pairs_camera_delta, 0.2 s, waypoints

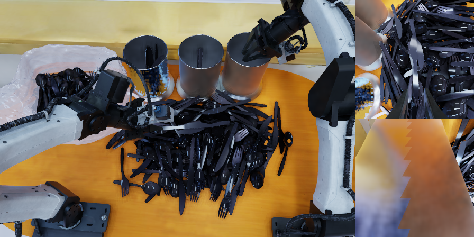R 198 -183 740, -57 39 72, 1 88 -48, 22. L -53 16 708, 69 15 71, 4 97 -25, 23. Camera 729, -3 -47 -88

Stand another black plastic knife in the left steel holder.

R: position x=+1 y=-5 z=-15 rotation rx=+3.5 ry=+0.7 rz=-1.7 grip=+1 | L: position x=+15 y=+6 z=+29 rotation rx=-1.3 ry=-1.2 rz=-0.9 grip=-3
